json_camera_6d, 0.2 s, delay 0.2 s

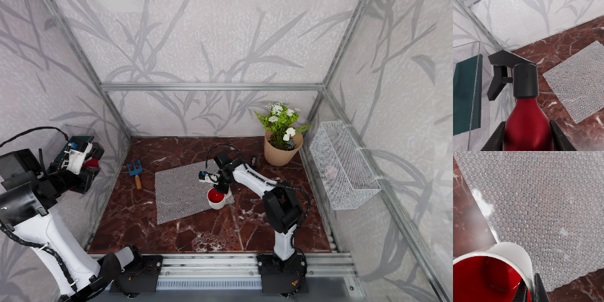R -51 185 919, -42 52 75, 15 -77 62, 8. L -439 56 596, -4 -23 97, 94 33 11, 44. Camera 939, 0 -62 -78
{"right": {"position": [-0.051, 0.185, 0.919], "rotation": [-0.898, -0.365, -0.247, 0.146, -0.774, 0.616], "gripper": 0.008}, "left": {"position": [-0.439, 0.056, 0.596], "rotation": [0.351, -0.914, -0.201, 0.936, 0.335, 0.112], "gripper": 0.044}}

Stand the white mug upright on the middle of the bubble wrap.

{"right": {"position": [-0.098, 0.147, 0.935], "rotation": [-0.859, -0.483, -0.168, 0.307, -0.750, 0.586], "gripper": 0.000}, "left": {"position": [-0.405, 0.084, 0.621], "rotation": [0.451, -0.863, -0.229, 0.892, 0.445, 0.078], "gripper": 0.000}}
